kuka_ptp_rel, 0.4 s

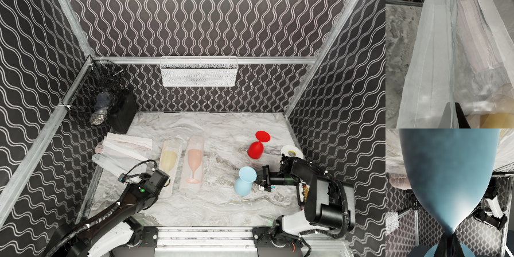R joints -14 86 42 -63 -71 70, 215 -197 135, 15 94 -31, -99 15 -2, 9. L joints -36 55 25 -35 -48 -97, 224 297 99, 65 44 -62, 76 -44 48, 3. Camera -120 56 908, 63 0 -78, 0 -100 0

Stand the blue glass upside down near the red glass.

R: PTP_REL {A1 0.02, A2 1.24, A3 -1.81, A4 3.65, A5 0.13, A6 0.88}
R: GRIP(0.0)
L: PTP_REL {A1 -0.28, A2 0.18, A3 0.23, A4 -0.43, A5 -0.16, A6 -0.51}
L: GRIP(0.0)
